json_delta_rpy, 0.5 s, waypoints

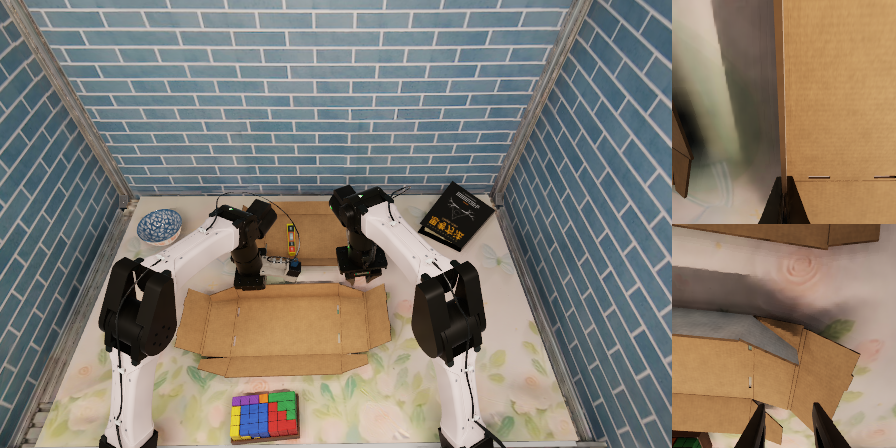R 360 -125 120, -3 0 -100, 14 -99 0, 32. L 379 121 60, 1 -3 -100, -100 -2 -1, 3. Camera -119 -62 895, 64 -1 -77, -1 -100 0

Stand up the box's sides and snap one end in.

{"right": {"position": {"x": 19.9, "y": 37.1, "z": -12.3}, "rotation": {"roll": -1.2, "pitch": 1.2, "yaw": -7.4}, "grip": 0.08}, "left": {"position": {"x": -4.5, "y": 16.3, "z": -24.0}, "rotation": {"roll": 3.1, "pitch": 2.1, "yaw": 0.0}, "grip": 0.00}}
